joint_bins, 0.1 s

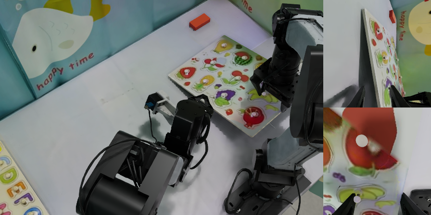R joints -45 79 49 -63 4 42, 133 -381 68, -7 -1 -100, -100 -4 7, 66. L joints -64 122 56 42 -4 -81, 242 -248 41, 45 -79 -42, 3 -45 89, 40. Camera -74 129 827, 40 -32 -86, -63 -78 0

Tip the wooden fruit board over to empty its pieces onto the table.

128 128 128 128 128 128 162 129 135 134 128 129 127 103
